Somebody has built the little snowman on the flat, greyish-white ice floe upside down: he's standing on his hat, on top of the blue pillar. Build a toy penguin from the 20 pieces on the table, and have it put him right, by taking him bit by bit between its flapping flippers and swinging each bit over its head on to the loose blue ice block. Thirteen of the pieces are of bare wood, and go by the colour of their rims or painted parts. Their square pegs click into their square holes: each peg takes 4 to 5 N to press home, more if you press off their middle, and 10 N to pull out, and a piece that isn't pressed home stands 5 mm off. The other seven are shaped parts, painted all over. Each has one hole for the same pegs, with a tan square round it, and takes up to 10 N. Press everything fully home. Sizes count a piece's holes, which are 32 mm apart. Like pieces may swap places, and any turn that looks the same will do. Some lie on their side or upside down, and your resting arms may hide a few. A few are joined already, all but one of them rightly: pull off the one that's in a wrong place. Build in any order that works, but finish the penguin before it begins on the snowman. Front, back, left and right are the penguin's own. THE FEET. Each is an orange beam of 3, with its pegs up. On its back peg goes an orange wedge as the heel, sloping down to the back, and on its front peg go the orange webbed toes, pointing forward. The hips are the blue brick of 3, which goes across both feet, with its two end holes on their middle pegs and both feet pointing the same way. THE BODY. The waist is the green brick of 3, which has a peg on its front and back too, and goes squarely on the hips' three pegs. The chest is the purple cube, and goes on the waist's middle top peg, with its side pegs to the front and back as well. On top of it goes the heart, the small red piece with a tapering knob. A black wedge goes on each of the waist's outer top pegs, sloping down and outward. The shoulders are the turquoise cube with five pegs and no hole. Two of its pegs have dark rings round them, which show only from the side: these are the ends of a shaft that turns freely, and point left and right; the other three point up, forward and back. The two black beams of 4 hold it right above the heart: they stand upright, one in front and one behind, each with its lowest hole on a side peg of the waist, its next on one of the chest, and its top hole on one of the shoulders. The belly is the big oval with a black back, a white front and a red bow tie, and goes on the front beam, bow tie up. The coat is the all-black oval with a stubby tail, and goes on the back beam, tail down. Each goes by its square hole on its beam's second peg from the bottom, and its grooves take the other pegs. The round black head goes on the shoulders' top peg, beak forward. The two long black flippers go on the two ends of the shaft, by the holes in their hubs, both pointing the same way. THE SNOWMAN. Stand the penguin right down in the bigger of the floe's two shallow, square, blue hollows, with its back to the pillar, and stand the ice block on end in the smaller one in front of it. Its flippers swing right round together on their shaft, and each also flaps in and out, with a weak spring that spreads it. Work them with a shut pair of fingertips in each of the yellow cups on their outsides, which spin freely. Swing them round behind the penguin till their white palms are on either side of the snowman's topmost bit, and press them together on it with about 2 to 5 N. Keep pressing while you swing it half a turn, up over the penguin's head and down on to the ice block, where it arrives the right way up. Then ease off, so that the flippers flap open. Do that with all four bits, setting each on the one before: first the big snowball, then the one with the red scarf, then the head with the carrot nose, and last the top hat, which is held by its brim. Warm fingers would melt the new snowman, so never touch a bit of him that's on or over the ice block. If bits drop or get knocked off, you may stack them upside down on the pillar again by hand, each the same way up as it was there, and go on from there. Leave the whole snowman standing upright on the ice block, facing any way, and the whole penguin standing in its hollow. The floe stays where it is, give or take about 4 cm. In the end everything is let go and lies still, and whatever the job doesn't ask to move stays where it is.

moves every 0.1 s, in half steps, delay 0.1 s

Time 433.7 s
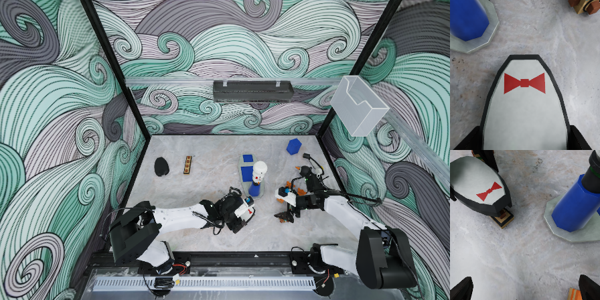C548 R558697342427565520526500597095 L515704330548582529552500415078

L502508499
L502508499
L500508497
L500510497
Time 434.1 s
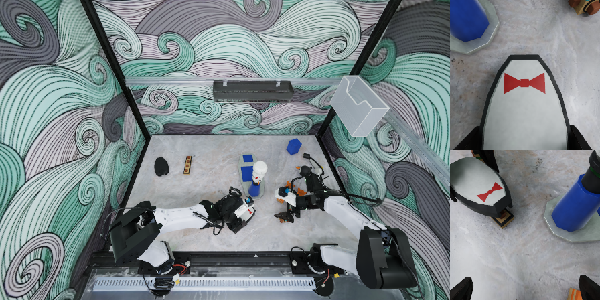C548 R558697342427565520526500597095 L516704330549582530552500415078

L500510497
L500510497
L500510497
L500510497
L499508498
L499506498
L500504497
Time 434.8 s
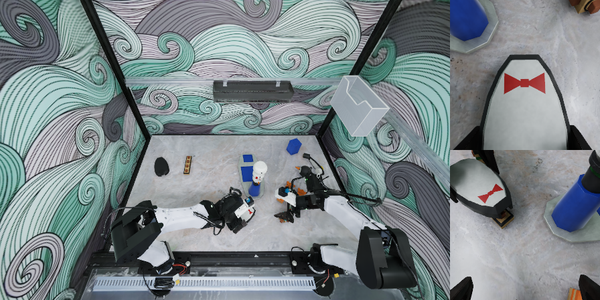C548 R558697342427565520526500597095 L516705330548582529552500415078

L500506497
L500504497
L500504497
L500504497
L500504497
L500504497
L500504497
L499504498
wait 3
L500504497
L500506497
L499508496
L500508497499502498490
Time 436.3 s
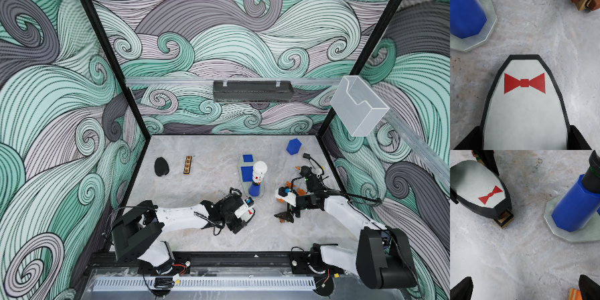C548 R558697342427565520526500597095 L515706330548583529552500414078

L502504499
hold
L503498500
hold
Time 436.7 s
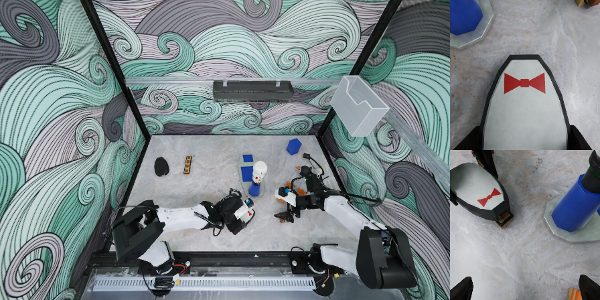C548 R558697342427565520526500597095 L515706329548583528551499414078

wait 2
L500502503
L500506506
L500510506
L501512504501498502490
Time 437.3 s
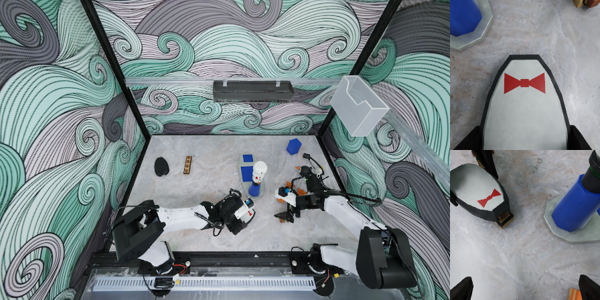C548 R558697342427565520526500597095 L516707329549583528551498414078

L500512506
L500510506
L498510504
L496510501
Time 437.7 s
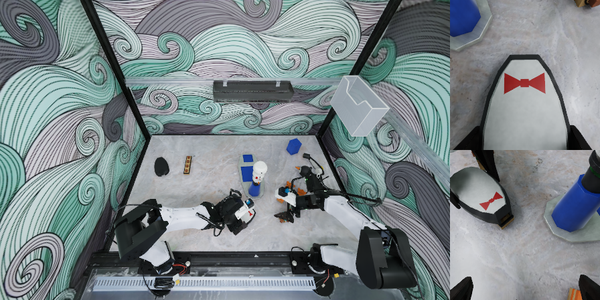C548 R558697342427565520526500597095 L516708330550582528551498414078

L494510502
L491510502
L491510502
L492510499
L492510499
L492510499
L493510501
L491510502
L492510499
L492510499
L492510499
L489508499498500507490
L483506499498498507490
L485508495498498507490
L486508493498498507490
L492506494498498507490
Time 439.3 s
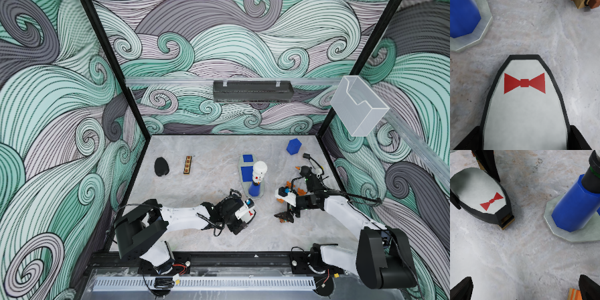C548 R558697342427565520526500597095 L516708330550582528551499414078

L496504495498498507490
L496504501498498507490
L500502506
L498498510
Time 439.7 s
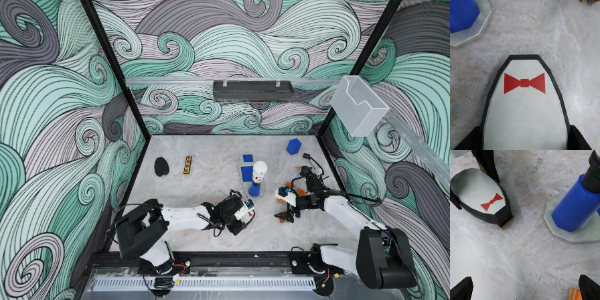C548 R558697342427565520526500597095 L516709329548583528551499414078

L494496511
L491496505
L486496502
L489496496
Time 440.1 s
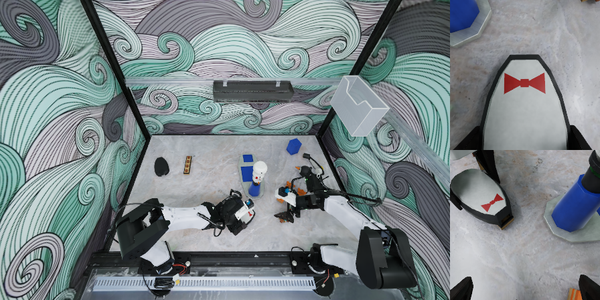C548 R558697342427565520526500597095 L516709329548583528551499414078

L491496492
L496496493
L502496496
L501496502
L502496509
L496496511
L492494512
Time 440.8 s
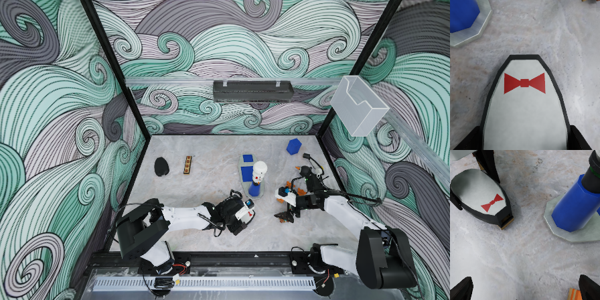C548 R558697342427565520526500597095 L516709329548583528551500414078

L491496511
L494498505
L497500497
L499500496
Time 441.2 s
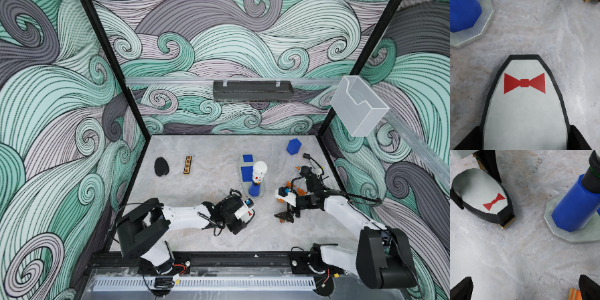C548 R558697342427565520526500597095 L516709330548583528552499414078

L497500497
hold
hold
L497500497
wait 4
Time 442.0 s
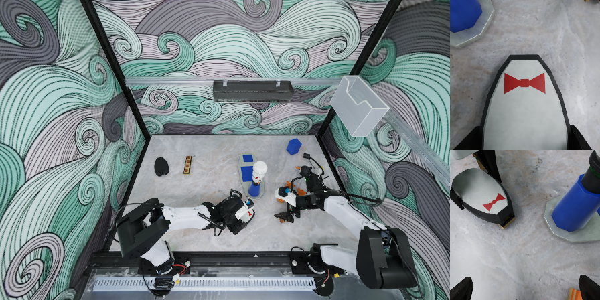C548 R558697342427565520526500597095 L516709330547583529552500414078

hold
hold
hold
L499506498
L497510500
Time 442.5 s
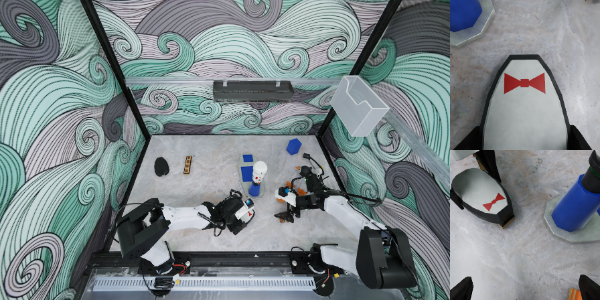C548 R558697342427565520526500597095 L516709330547584528552500415078

L490520495498500504490
L484530490495500507490
L477538488494500511490
L470548484492500515490
L463558479490500519490
L455566475487500522490
L452568472486500523490
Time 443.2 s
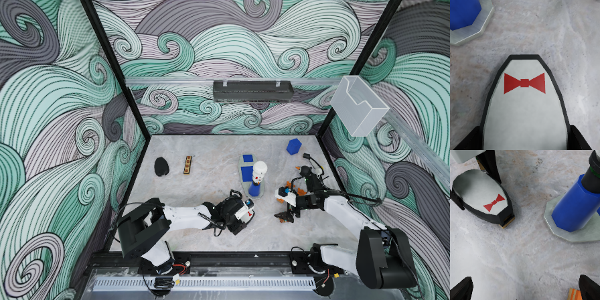C548 R558697342427565520526500597095 L516710330547584528552500415078

L450572469485500526490
L450572469484500524490
L450572469483502523490
L448572471486502523490
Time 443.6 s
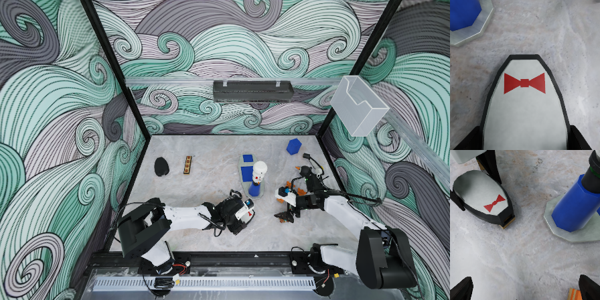C548 R558697342427565520526500597095 L516710330547583529552500415078

L448572471488502526490
L447570469488502529490
L445570471488500532490
L447568469483502533490
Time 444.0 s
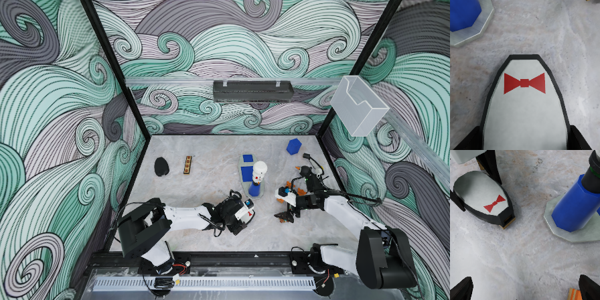C548 R558697342427565520526500597095 L516710330548583529552500415078

L447568469481502533490
L446568468480502528490
L446570468478502527490
L444570469481502527490
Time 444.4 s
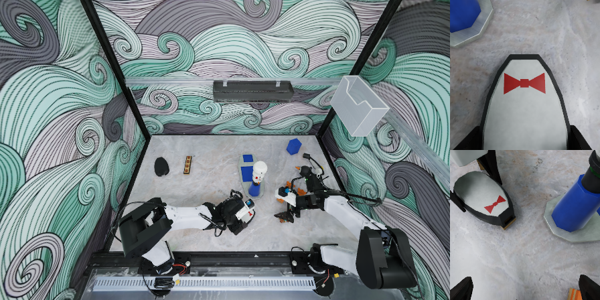C548 R558697342427565520526500597095 L516710330547583529552500415078

L444570466484502527490
L451562471486502523490
L456554474489502520490
L465540480490502516490
L475526487494502511490
L486512493497500505490
L496500498500500500490
L494490500
L496482501
L494486500
L500492503
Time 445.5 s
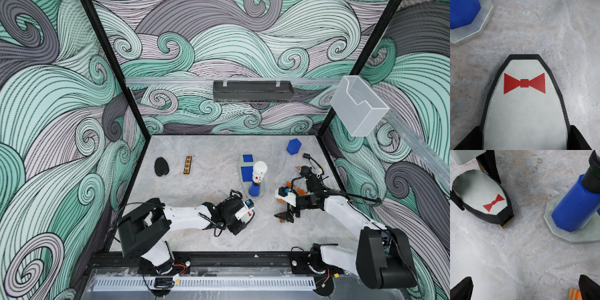C548 R558697342427565520526500597095 L515710330546584528552500415078

L504494505
L504494505
L504492505
L504494505
L504494505
L504494505
L504494505
L504494505
L504494505
L504494505
L504494505
L505494503
L504494502
R496496498504498499500 L504482502
R493494498507498496500 L504472502
R488484495516494491500 L504454502500500494490
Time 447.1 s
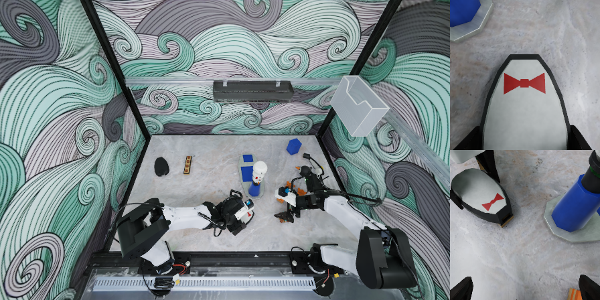C548 R558697342426565520526500597095 L515710329545585528552500415078

R482476492525492486500 L505440503501500492490
R478468490533492480493 L500434500496496490490
R478466490539492474493 L490436498492492488490
R478466493542496475489 L472436492481482484490
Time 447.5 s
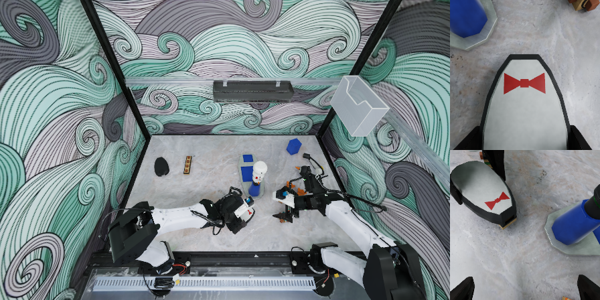C548 R554691340428565524518485597091 L515702329547584528552499415078

R479466497544498478493 L460436487473476481490
R480464501548504482490 L457434484466472476490
R480464504549506487493 L460436482465470475490
R478462506552510492490 L469442482459470474490
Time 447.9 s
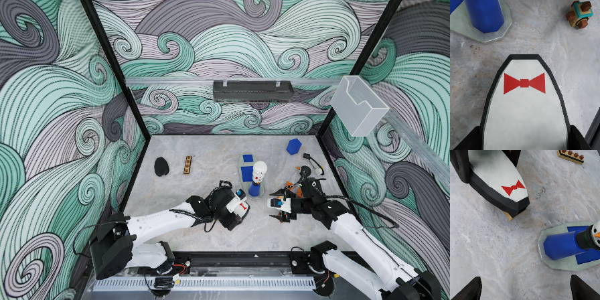C548 R548684336431564533508461592078 L508692328552582525561485422078

R477456510551512498493 L476444484459470474490
R476450512552514508489 L484446490458470473490
R475442517553516515492 L488446492458472473490
R473438518552518524490 L492446494460472472490
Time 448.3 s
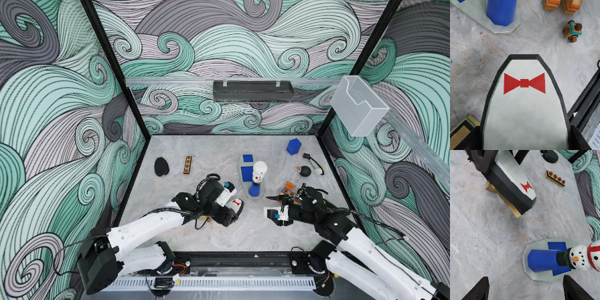C548 R542677332429554546505439579064 L503684327557580519570465438078

R469430516550520531494 L496446495460472472490
R469420516548520540500 L497444497458474470490
R469412516543522547500 L500444500458474470490
R472412519539522551500 L500444500458474470490
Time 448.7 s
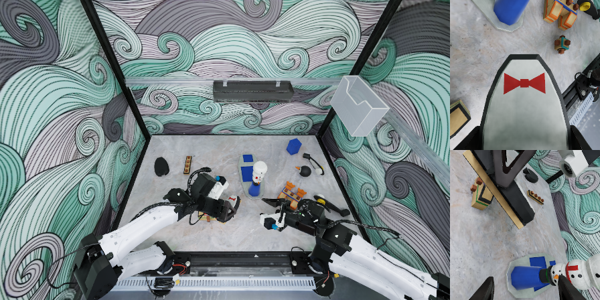C548 R537672329425539553509427567056 L501679327563577515573448456078

R471410522535522552500 L502444499458476470490
R472420532528520547500 L502442499458476470490
R469432540520518538500 L503440500458476470490
R473446542513516531500 L503440500458478470490
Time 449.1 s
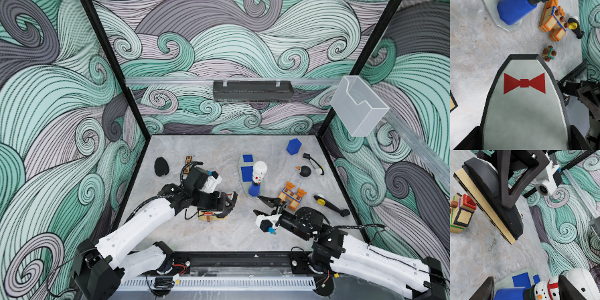C548 R530665330422517560525420555056 L499671329570570510571432482078

R476452537512512526500 L504440502457478469490
R490448525511510525500 L507442505457478469490
R500446518511510525500 L508444506457480469490
R505448512510510523500 L513448512455480470490
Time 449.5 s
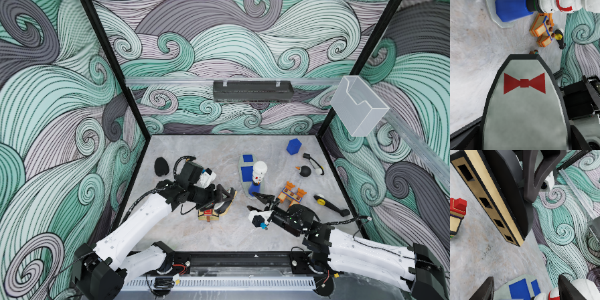C548 R525666334422515561527420553056 L498664330578563507563422506078

R508452512508510522500 L519450518455482470490
R508458512506510519500 L526458527453482470490
R509464511506510516500 L534460536454482468490
R508464509506508516500 L541462541460484469490
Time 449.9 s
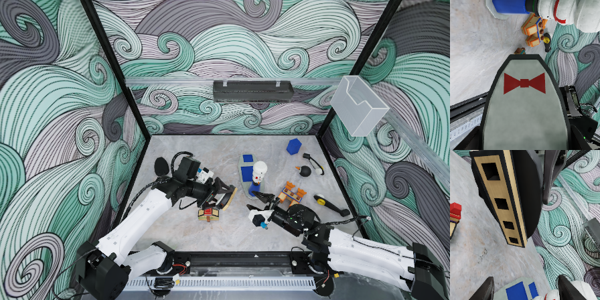C548 R525664334422512562530420552056 L500660333583555502552420531078

R509464511506508516500 L545462543467486471490
R509464511506508516500 L536464532480492477490
R508464509506508516500 L537470524490496482490
R508464509506508516500 L536476517497498484490
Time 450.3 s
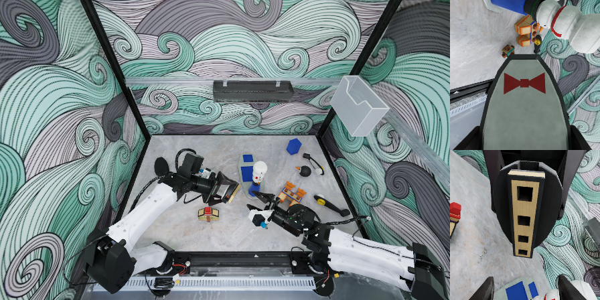C548 R525664334422512562530420552056 L504659338587548501542424550078

R508466509506508516500 L537482513498500486490
R508466509506508516500 L535488512500500487490
R508466509506508516500 L523494512501500492490
R508466509505508515500 L522500510502500493490
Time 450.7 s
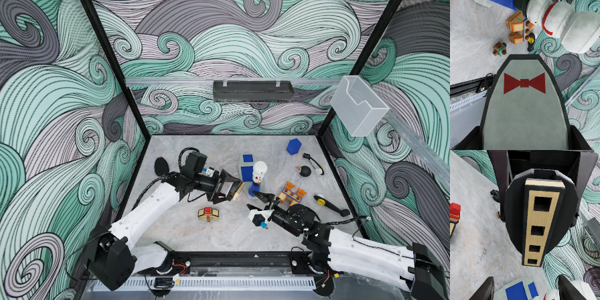C548 R525664334422511562530420552056 L508657339590545501538423552078

R508468509505508515500 L521504509
R507470508505508515500 L524508506
R507470508505508515500 L522510507
R507472508505506512500 L515510508
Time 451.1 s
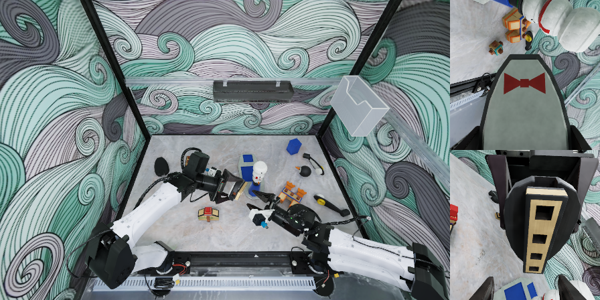C548 R525663334423510563532420551056 L511657339590543500537423552078

R507476508504506510500 L511508509
R507478508504506510500 L508506509
R505478506504506510500 L507504508
R505478506504506510500 L508506506
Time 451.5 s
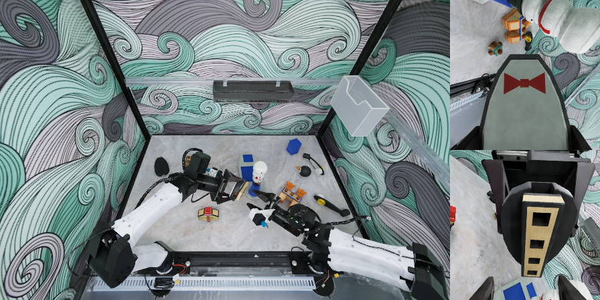C548 R525663334423509563532420551056 L511657339590543501536423552078

R505478506504506510500 L508506506
R505478506504506510500 L508506506
R505478506504506510500 L508506506
R505480506502506509500 L508506506
R507484505502504509500 L505504506
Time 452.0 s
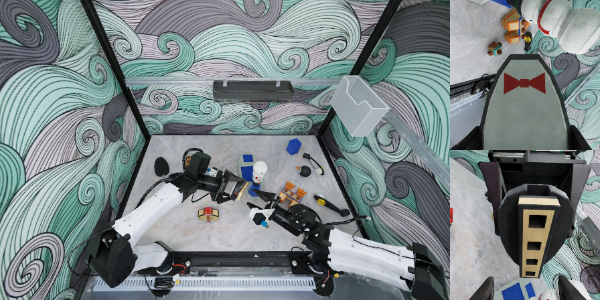C548 R525662335423508564534420550056 L512657340590543501536423552078

R507484505502504509500 L504502505
R505484503504504507500 L503502503
R504486502502502506500 L503502503
R504486502502502506500 L503502503
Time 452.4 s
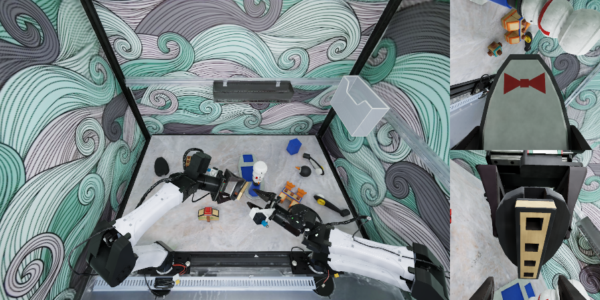C548 R525661335423507564534421550056 L512657340590543501536423552078

R504488502502504506500 L503502503
R503488503502502506500 L503502503
R503488503502504506500 L503502503
R504488505502504506500 L503502503
R503488503502502506500
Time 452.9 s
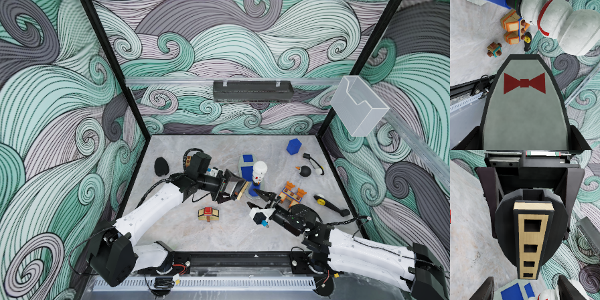C548 R525661335424507564535421550056 L512658340590543501536422551078

R504490505502504506500
R503490503
R501490502
R504490502
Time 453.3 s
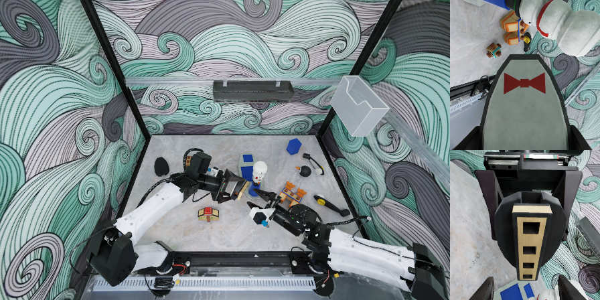C548 R525661335424506564535421550056 L512658340591542501536422551078

R505492503
R504492505
R504492505
R503492503
R503492503
R503492503
R505492503
R498492510
R491494513
R486494517
R483492517
R486480517504500507500
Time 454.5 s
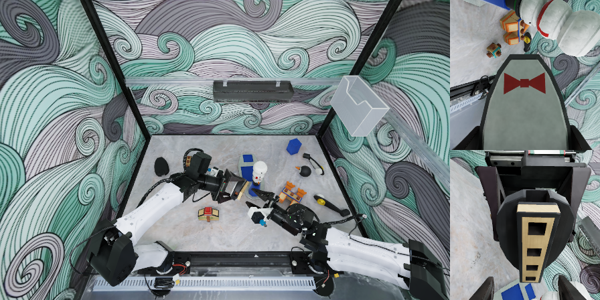C548 R524663336424508564534421550056 L512658340591542501536422551078

R486472515506500510500
R486462515508500512500
R484468512506498510500
R484470512506498510500
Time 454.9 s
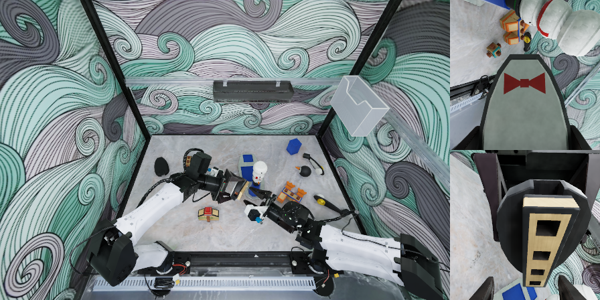C548 R522664339425509565534421550056 L512658340591542501536422551078

R488472508506498510500
R491472502505498509500
R496470501505498509500
R496472501505500509500
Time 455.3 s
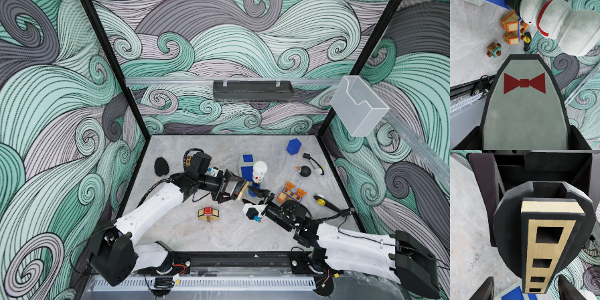C548 R521664340424509565534421550056 L512658340591542501536422551078

R496474501505500509500
R496474501505500509500
R497476503504500507500
R497478503504500507500
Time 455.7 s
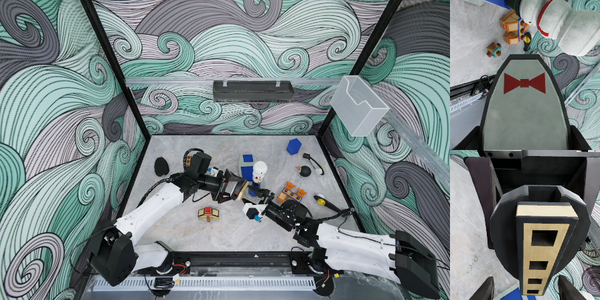C548 R521664340424508565535421550056 L512658340591542501536422551078

R497478503504500507500
R496478501504500507500
R496480501502500506500
R496480501502500506500
R497480503502500506500
R498480501502500506500
R497482500502500506500
R497482500502500506500
R497482500502500506500
R498482501502500506500
R498482501502500506500
R498482501502500506500
R498482501502500506500
R494482505504500505500
R488484508
R489486509
R488490510
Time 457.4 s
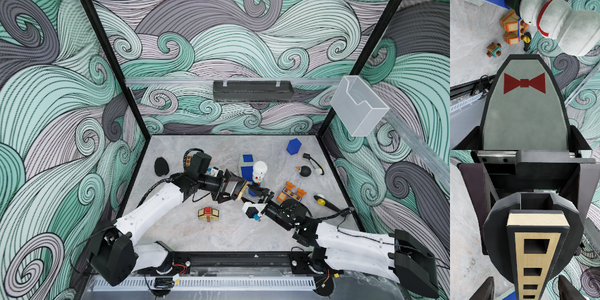C548 R520662340424506565536421549056 L512658340591542501536422551078

R488488510
R488488510
R492488507
R497488505
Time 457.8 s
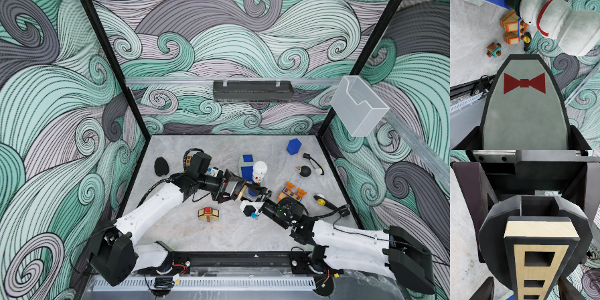C548 R518662342424506565536421549056 L512658340591542501536422551078

R497490503
R498492501
R498492501
R498492501
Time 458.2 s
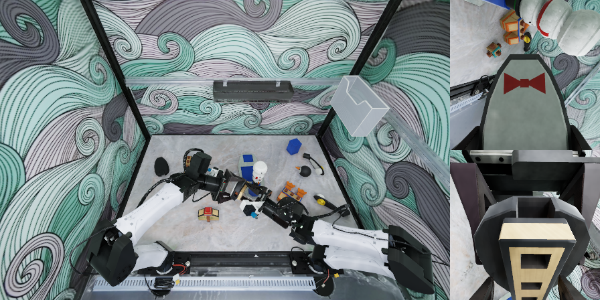C548 R518662342424506565536421549056 L512658340591542501536422551078

R498492501
R498492501
R498492501
R498494501
R498494501
R498494501
R498494501
R498496501
R498496501
R498496501
R498496501
R498496501
R498496501
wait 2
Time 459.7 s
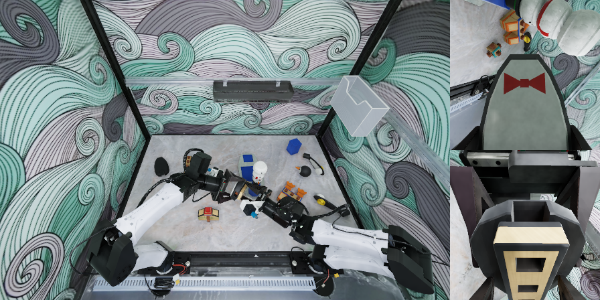C548 R518661342424505565537421549056 L512658340591542501536422551078

hold
hold
R500500500500500500460
R500500500500500500460
R500500500500500500464
